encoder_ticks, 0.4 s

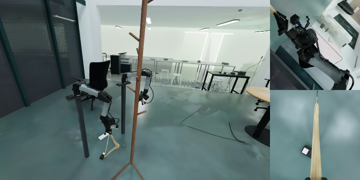R joints 36 198 94 28 -7 -18, 256 -98 430, 13 25 -96, 81 -58 -4, 12. L joints 32 166 71 -37 65 1, 270 298 703, 24 -92 -32, 71 -6 70, 59. Camera 1148 -680 1417, -63 67 -38, 71 70 5
2455,4300,3119,2372,1966,1847,12,2412,3932,2861,1630,2784,2061,59

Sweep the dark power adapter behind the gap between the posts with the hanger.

2455,4300,3119,2361,1982,1838,0,2412,3932,2861,1630,2784,2061,60
